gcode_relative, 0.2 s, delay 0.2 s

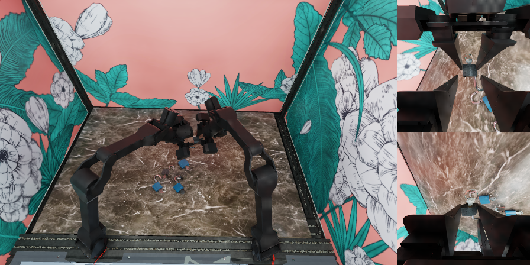R 427 -64 137, 19 46 -87, -92 -22 -32, 29. L 415 -30 146, 38 -64 -67, -92 -21 -32, 43. Camera -146 -57 876, 64 -1 -77, 1 -100 2

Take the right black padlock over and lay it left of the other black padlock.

T1 G91 G1 X0.0 Y0.0 Z0.0 A0.0 B0.0 C0.0 S0.0
T2 G91 G1 X1.2 Y-2.2 Z-2.2 A0.0 B0.0 C0.0 S43.4
